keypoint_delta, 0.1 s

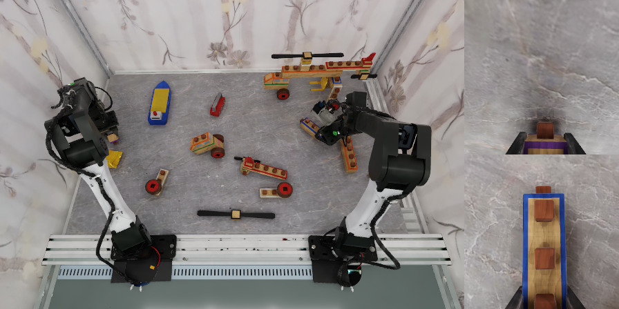R 311 852 530, -32 88 36, 76 1 64, 31. L -479 855 540, 1 100 -1, 91 0 42, 30. Camera 879, -2 88 47, 100 2 0

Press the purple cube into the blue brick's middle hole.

R459466508534496537488493496 L500500500472500487527500513
